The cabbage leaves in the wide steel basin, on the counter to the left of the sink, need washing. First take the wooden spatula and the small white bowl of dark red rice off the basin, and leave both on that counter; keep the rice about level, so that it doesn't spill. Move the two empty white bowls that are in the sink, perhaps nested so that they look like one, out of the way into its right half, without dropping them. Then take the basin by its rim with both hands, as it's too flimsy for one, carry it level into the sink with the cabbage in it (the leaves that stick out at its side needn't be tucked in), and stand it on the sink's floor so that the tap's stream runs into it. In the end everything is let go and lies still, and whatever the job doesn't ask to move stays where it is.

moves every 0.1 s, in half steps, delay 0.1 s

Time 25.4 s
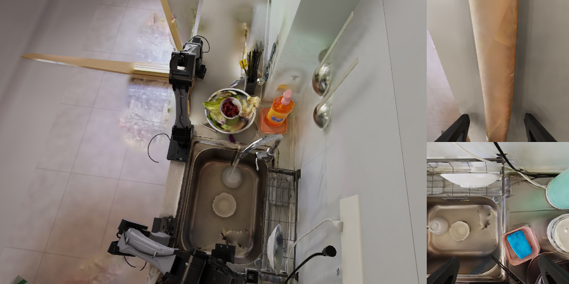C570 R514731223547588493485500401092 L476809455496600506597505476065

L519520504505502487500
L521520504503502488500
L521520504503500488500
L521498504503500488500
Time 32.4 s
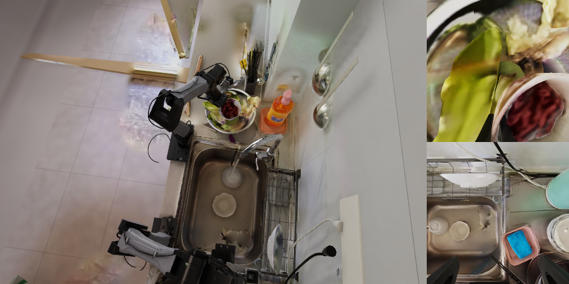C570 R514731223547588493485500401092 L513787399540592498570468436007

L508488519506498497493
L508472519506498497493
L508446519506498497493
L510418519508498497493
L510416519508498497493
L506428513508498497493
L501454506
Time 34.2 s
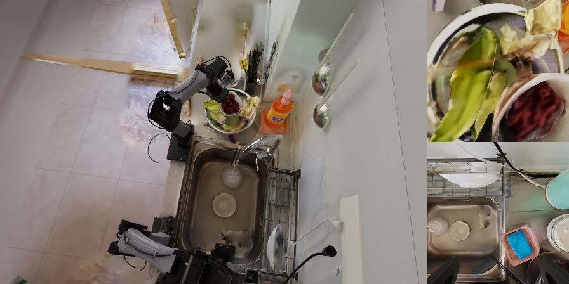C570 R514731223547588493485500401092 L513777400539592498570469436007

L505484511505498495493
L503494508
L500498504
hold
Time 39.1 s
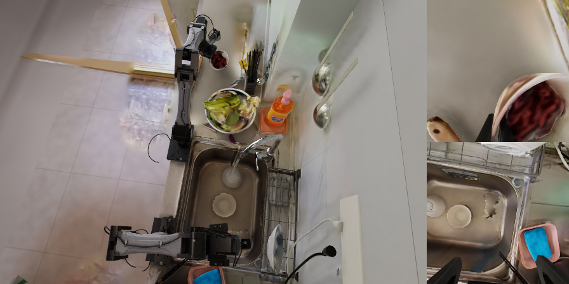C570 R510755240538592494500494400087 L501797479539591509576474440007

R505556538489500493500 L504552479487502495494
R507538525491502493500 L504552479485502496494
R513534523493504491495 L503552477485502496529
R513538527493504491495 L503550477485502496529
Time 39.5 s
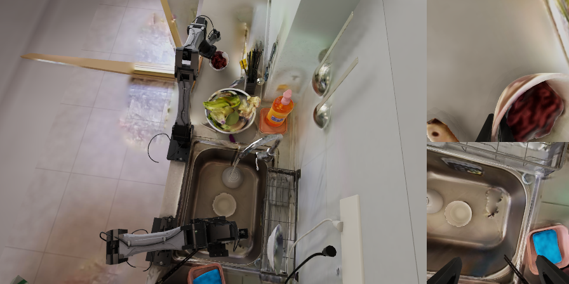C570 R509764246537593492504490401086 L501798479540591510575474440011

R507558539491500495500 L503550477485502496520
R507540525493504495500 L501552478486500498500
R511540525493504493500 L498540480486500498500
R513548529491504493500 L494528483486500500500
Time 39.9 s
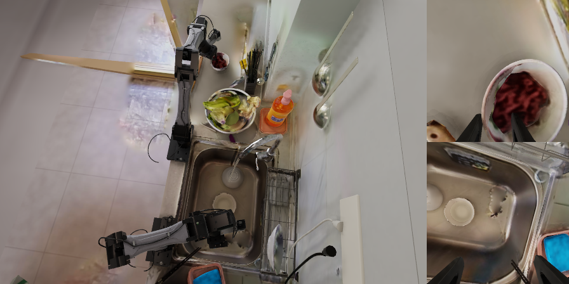C570 R508772252537593491508488401082 L502797479541591510575473440034

R507566541490500497500 L492518483486500500500
R509550527492502497500 L492518485486500500500
R513546527493504495494 L485504478484502500500
R514548531493504493494 L480490468484504500500
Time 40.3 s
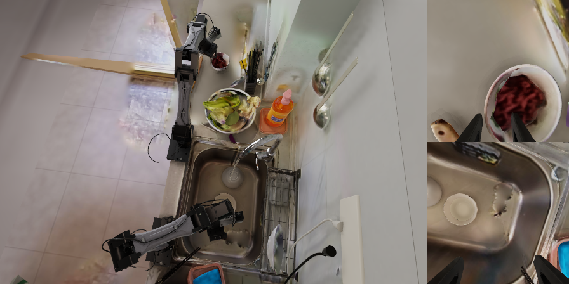C570 R508782259535593489512484402079 L502794481541590512575474439034

R507566543492500497500 L476476465484506500500
R505550528492502497500 L482486464484506500500
R509548527493502495500 L489490439490512499506
R512550533493502493500 L498496414494516499506
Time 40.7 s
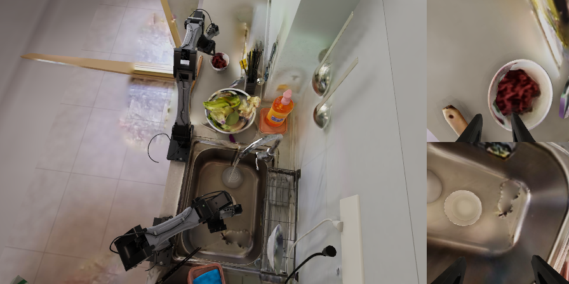C570 R507791265533594488517482403076 L499789480541591511575473440036

R507568541492500497500 L501494393498522498500
R505552528492502497500 L506490429503518496500
R507548527493502495494 L509494439509520495505
R510550533493500493494 L514508430509522495505
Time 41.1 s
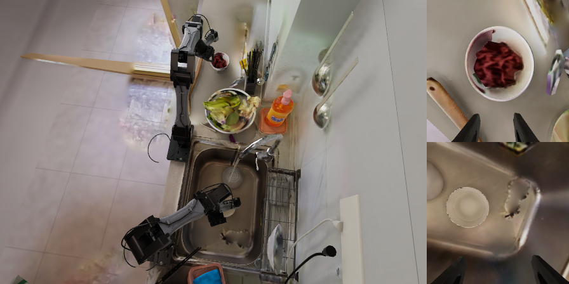C570 R507800271532594486521479404075 L497785467541591508573473437041

R503568542490498497500 L515520406506524497500
R501554528492500497500 L518514429506522497500
R503550528491502495500 L520508435509522495505
R508552533493500495500 L518510429509522495505
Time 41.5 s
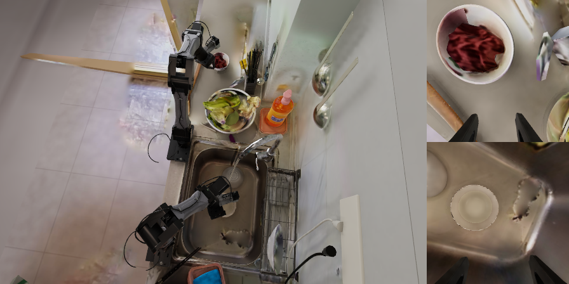C570 R506810278531594485525477406071 L498784456542590510567476430046

R505566542490498497500 L515516406508524497500
R508546531493500495500 L516514428506522497500
R517538540497500492495 L516510432507522495500
R522542548497498490495 L515516426507522495500
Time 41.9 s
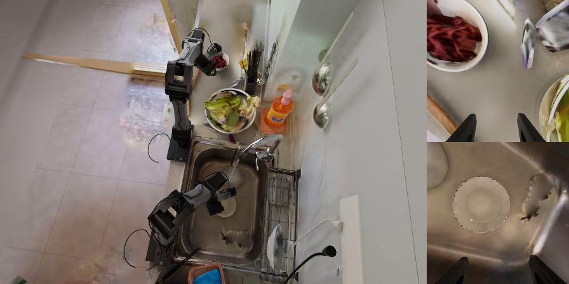C570 R504820282528594482529473408070 L499783446543589510562479425048

R517558556493496495500 L513520404506524497500
R511546539493498495500 L515516424504520498500
R512536533495500495500 L514514436506520497508
R514532531495500493500 L511520442504518498508
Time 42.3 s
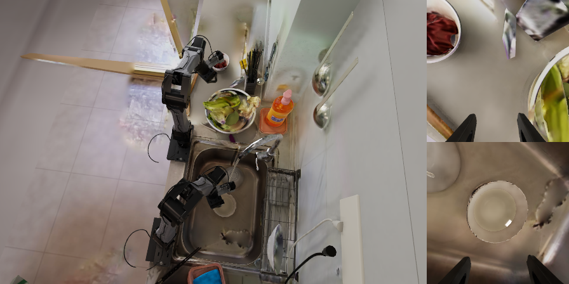C570 R504829290528594481533472410066 L501781435545588513556483419052

R512536533493500495500 L508526435500518498500
R507534525493500495500 L509522439500516498500
R506526519493500495500 L508520449500516498500
R507518511495502495500 L507522457498514498500
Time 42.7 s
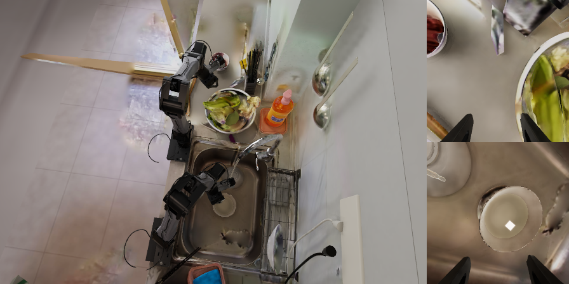C570 R504834295528594481535472411066 L502781428546588513552485416056

R509516509493502495500 L507524461496512498500
R507514507493502495500 L507526461496512498500
R507516509493500495500 L507526459496512498500
R505516507493500495500 L505524459496512498500
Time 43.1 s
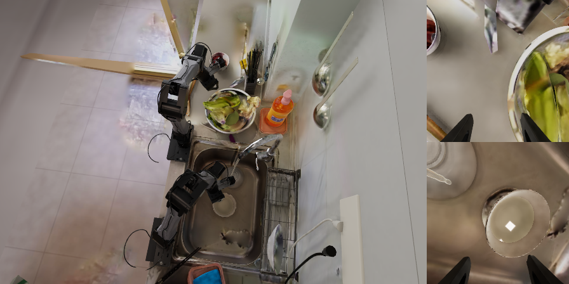C570 R505837297528594481536472411066 L502781425547587513550486414056

R505516505493500495500 L505522461496512500500
R506514503493502495500 L506524465496510500500
R506508501493502495500 L504526469496510500500
R506504499493502495500 L501528474494508501500
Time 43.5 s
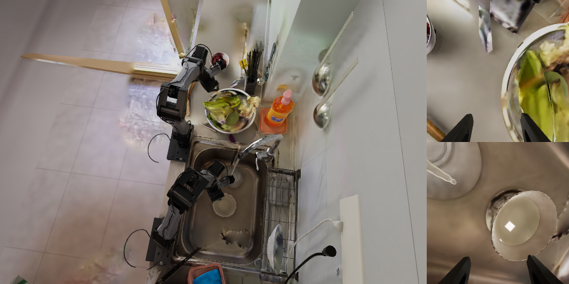C570 R505839298528594481537471412066 L503780423547587513548487413056

R506502497493502495500 L499528478494506501500
R505502495493502495500 L499526478494506501500
R505504495493502495500 L499528478494506501500
R505504493493502495500 L499526478494508501500
R505504495493502495500 L499528478494508501500
R505504493493502495500 L501528478494506501500
R505504493493502495500 L499526478492506501500
R505504493493502495500 L499526478492506501500
R505504493492502497500 L499526478492506501500
R503504492492502497500 L499526478492506501500
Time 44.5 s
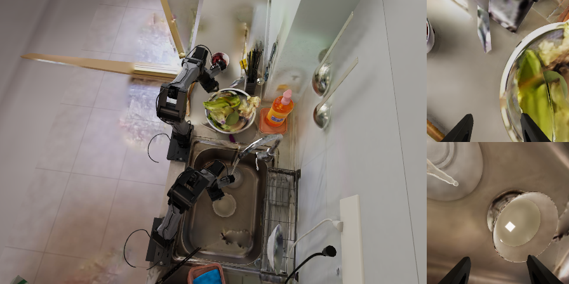C570 R505839299528594481537471411066 L503781423547587514548488413056

R503502494494502497500 L501526478492506501500
R501500494494502497500 L502524480494506501500
R501500494494502497500 L502518486496506500500
R501500494496502497500 L503512490
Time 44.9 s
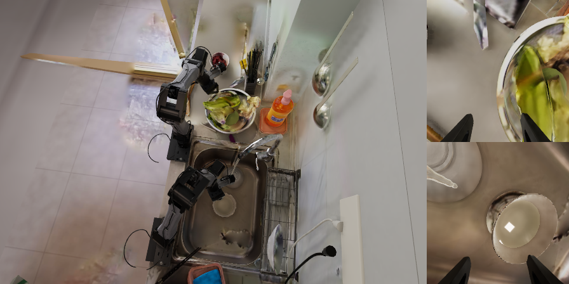C570 R505839299529594481536470412066 L502782421547587512547486413056

R501502494496502498500 L503510492
R501502494 L503510492
R501502494 L503510492
R501502494 L503510492
R501502494 L503510492
R501502494 L503510492
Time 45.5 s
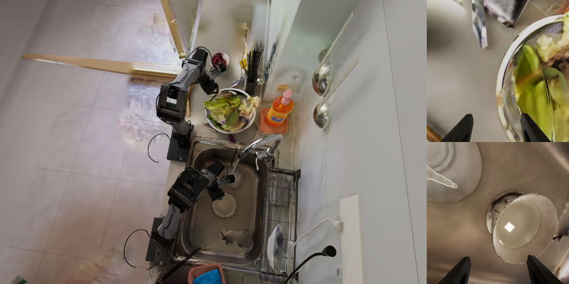C570 R505839299529594480536470412066 L503783421547587511546486412056

R502500496 L502508496
L502506498
L500504500
R498500496 L500504500
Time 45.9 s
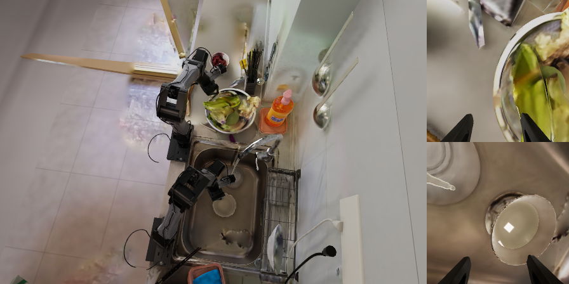C570 R506839299530593480535469411066 L503783420547587510545486412056

R495500495 L500504500
R495500495 L500504500
R499518494 L500504500
R503538494 L500504500
R511562495 L500504500
R520574498 L500504500
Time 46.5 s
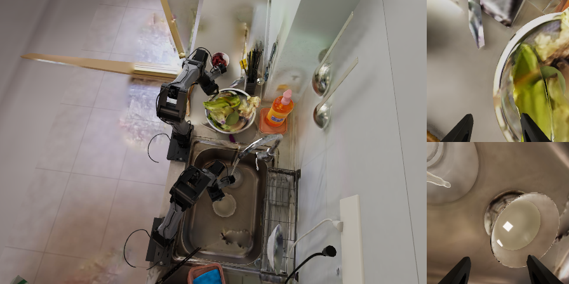C570 R505843298529593477535468412066 L503783420548587510545486412056

R525566505 L500504500
R527552509505498495500 L500504498
R524528511505496495460 L500504498
R520510512505496495460
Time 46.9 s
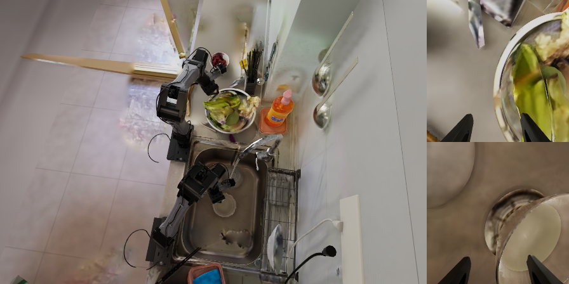C570 R506854297528593476534467412056 L503783420548587510545486412056

R515500508503496496460
R513498505502496498473
R510500503502496498486
R506500499500496500495
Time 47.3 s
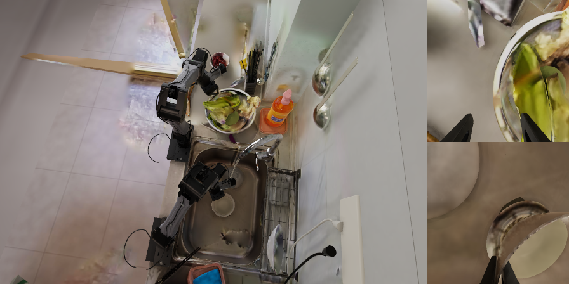C570 R508855298530593477534468412007 L503784420548587510545486412056

R506500499500496500495
R506500499500496500495
R506486499
R506472499
R506450499
R506426499
R506418499
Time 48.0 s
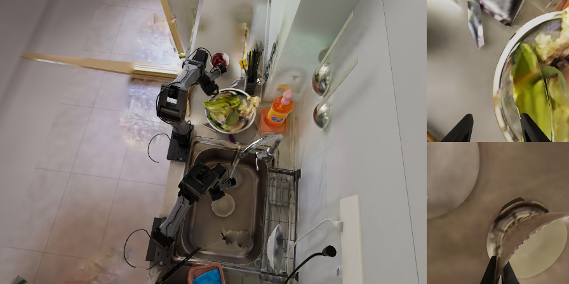C570 R508852298530593478534468412006 L503784420547587510545485412056

R503424496
R497450488
R489470479495496505495
R489478477495496505495
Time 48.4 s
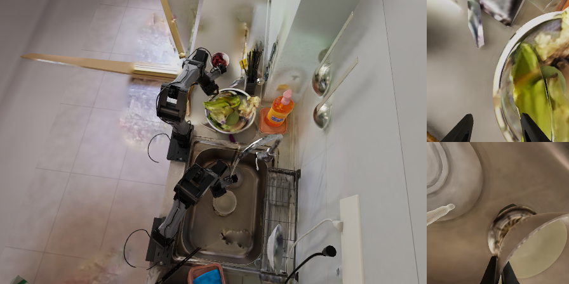C570 R510846300531593480533469411006 L503784420547587510545485412056

R492478483495496505495
R497476488
R499474492
R501474494
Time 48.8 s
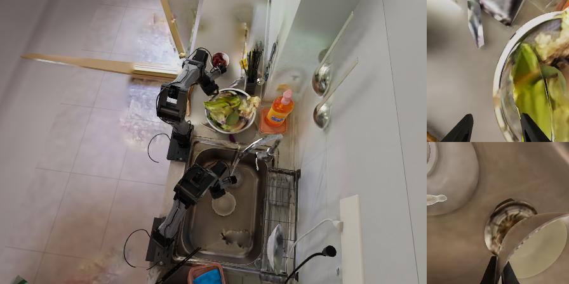C570 R508846299530593478534468411006 L503784420547587510545485412056

R501474494
R503474496
R503474496
R503474496
R503474496
R503474496
R502478496
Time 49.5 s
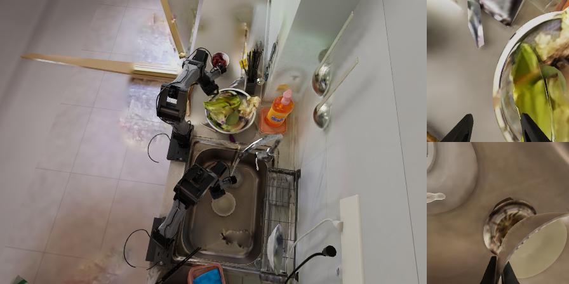C570 R509845298530593478535468412006 L503784420547587510545485412056

R500486496
R495496493
R493502491
R493502491
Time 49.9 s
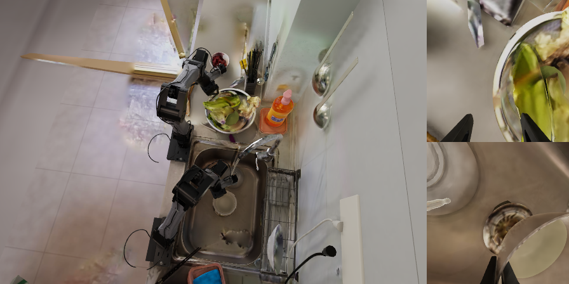C570 R509843299530593479535468412006 L503784420547587510545485412056

R493502493
R493502493
R495502493
R495502493
R495502495
R495502495
R495502495
R487502479500506500495
R480504464500512500495
R469504443500522500495
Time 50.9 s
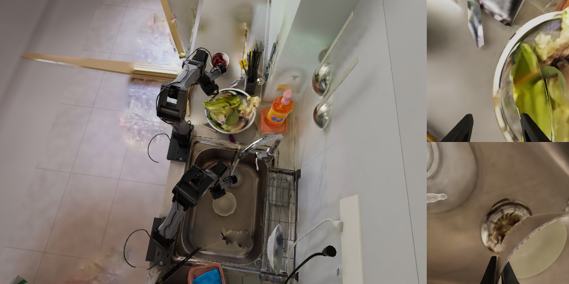C570 R507843295528593476536467413006 L503784420547587510545485412056

R470502437504532498495
R480500452507532493495
R480502454509536491495
R480504452511538491495
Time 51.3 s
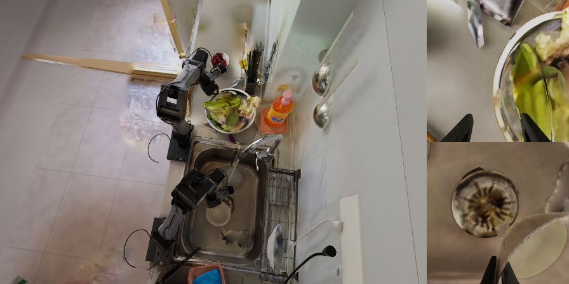C570 R501843285524593471527465410006 L503784420547587510545485412056

R478504450509536491495
R475506441509538491495
R473506441509540491495
R473506447509538491495
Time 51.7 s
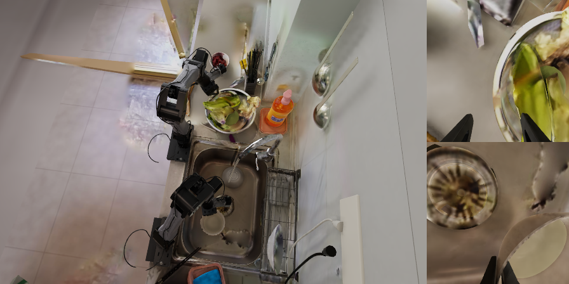C570 R495843272519592467509465407006 L503784420547587510545485412056

R474516449509538493495
R476526451509538491495
R482544464507530493495
R487558477507522495495
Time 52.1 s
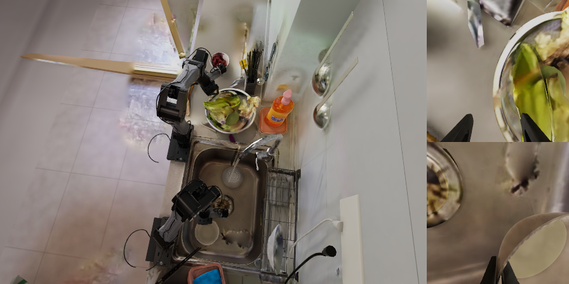C570 R491844264516592465495465406006 L503784420547587510545485412056

R493566493505514495495
R494564499506510497495
R496544502506508497495
R501528508506506497495
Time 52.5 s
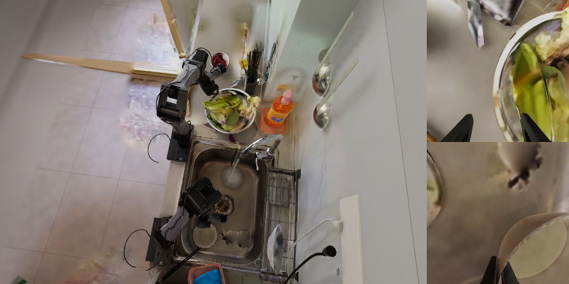C570 R490852261515592464490465407006 L503784420547587510545485412056

R503518508506506497531
R498518504504506498531
R496516502504506500521
R496516500504506500500
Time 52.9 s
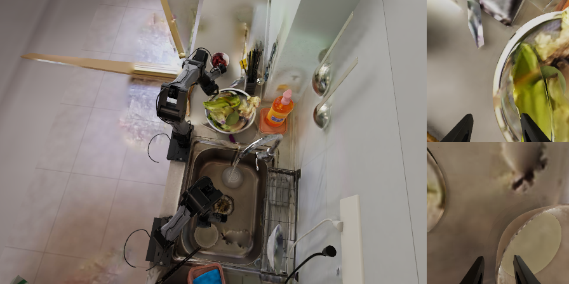C570 R491852262516592465489467406036 L503784420547587510545485412056

R494516501502506500500
R494516501502506500500
R492498503502506500500
R491480507
R490442513
R486408516502504502500
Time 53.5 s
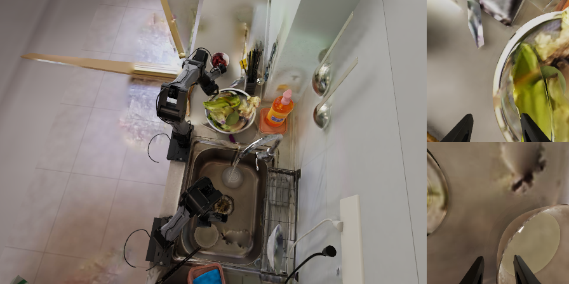C570 R492849263518593467487469406036 L503784420547587510545485412056

R492420533502498504509
R497450541501492508509
R499480544500490514505
R511492557503486512509
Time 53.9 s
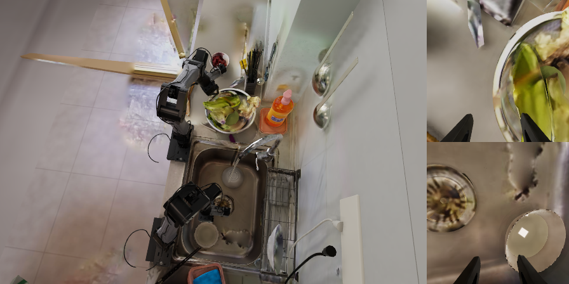C570 R496837271522593471490472404044 L503784420547587510545485412056

R522496570509482511509
R525500578511478509505
R528504581511476509510
R526510582511476511509
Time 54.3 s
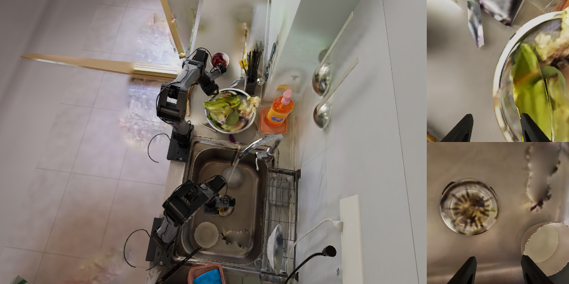C570 R503834281525594477496477403055 L503784420547587510545485412056

R524516580510476513500
R523518578510474513509
R522518580510474513509
R522520582509472511505
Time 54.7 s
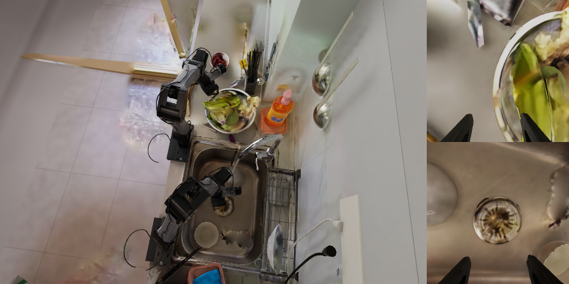C570 R512832294528595486508484402070 L503784420547587510545485412056

R524520586511472511510
R524522586511472511509
R524522586511474511505
R525524588511472511510
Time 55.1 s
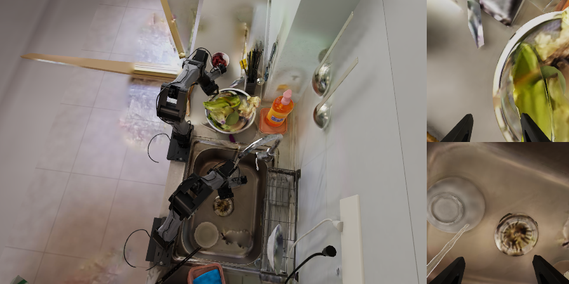C570 R519830306529595495519489402080 L503784420547587510545485412056

R523528588511472511509
R520530582511474511505
R506532564509480511500
R498546549507482509500
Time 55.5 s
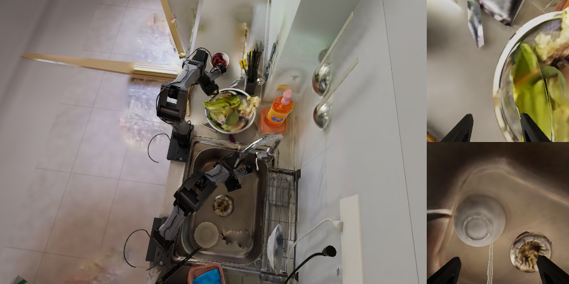C570 R526830316530595502527494404089 L503784420547587510545485412056

R493556541505484509500
R493564541505486509500
R495558541507488509500
R497548541509490507500
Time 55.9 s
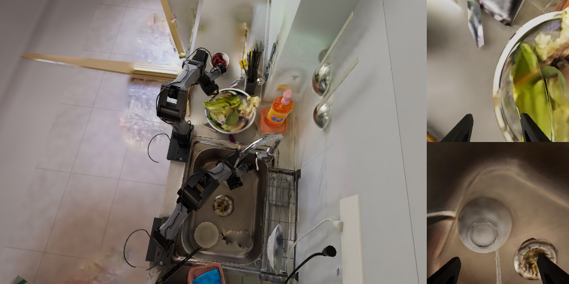C570 R527834319527596503533494406089 L503784420547587510545485412056

R496542537511492505500
R496544533510494503500
R496546531508494503500
R496550533510494503500
